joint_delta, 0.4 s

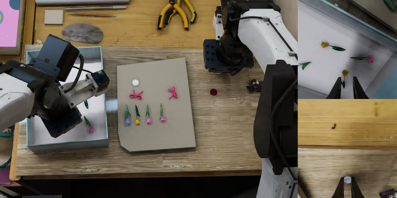R joints 1 127 92 -54 0 1, 410 -140 13, 2 1 -100, 21 -98 0, 14. L joints -25 80 39 -41 6 34, 222 167 37, 11 -12 -99, -74 -68 0, 22. Camera 2 0 851, 34 1 -94, 18 -98 6

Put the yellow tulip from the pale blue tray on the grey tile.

R533450587357503495497 L505532478551496481501
